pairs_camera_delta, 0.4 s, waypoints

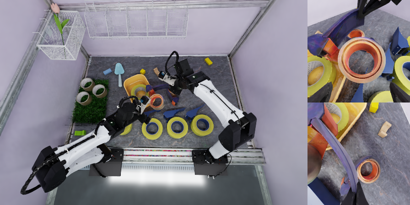R 101 -95 769, -32 0 95, 44 -88 15, 3. L -27 28 748, 65 -35 68, 69 65 -33, 91. Camera 851, -3 -38 -93

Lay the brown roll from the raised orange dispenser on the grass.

R: position x=+0 y=+0 z=+0 rotation rx=-0.2 ry=+0.3 rz=+0.0 grip=-3 | L: position x=+26 y=-20 z=+12 rotation rx=+1.7 ry=+1.3 rz=-1.2 grip=+1
